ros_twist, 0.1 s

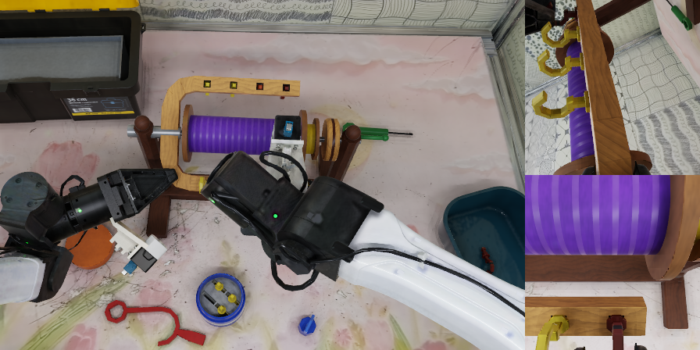R 271 -66 205, 60 -3 -80, -4 -100 1, 25. L 310 96 176, 41 -91 2, 40 16 -90, 19. Camera -3 -11 843, 43 -4 -90, -1 -100 4

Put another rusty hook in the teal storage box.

right_twist: {linear: {x: 0.014, y: -0.002, z: -0.023}, angular: {x: 0.00, y: 0.00, z: 0.00}}
right_gripper: {position: 0.026}
left_twist: {linear: {x: 0.000, y: 0.000, z: 0.000}, angular: {x: -0.02, y: 0.03, z: 0.00}}
left_gripper: {position: 0.000}
